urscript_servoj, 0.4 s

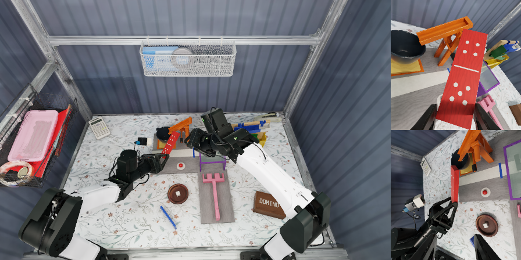R joints 34 91 92 -47 -10 53, 339 -36 289, 47 54 -70, -8 -77 -64, 44. L joints -23 90 37 30 18 -25, 376 92 149, 70 -62 -36, -41 -76 51, 43. Camera -113 -45 925, 63 0 -78, -2 -100 -1
servoj([0.6017, 1.5922, 1.6003, -0.8151, -0.1732, 0.9170]) # right
rq_move(129) # right
servoj([-0.4017, 1.5760, 0.6466, 0.5238, 0.3077, -0.4340]) # left
rq_move(132) # left

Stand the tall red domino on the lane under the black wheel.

servoj([0.6034, 1.5910, 1.5941, -0.8144, -0.1723, 0.9172]) # right
rq_move(126) # right
servoj([-0.4430, 1.5351, 0.6666, 0.6322, 0.4670, -0.4802]) # left
rq_move(254) # left
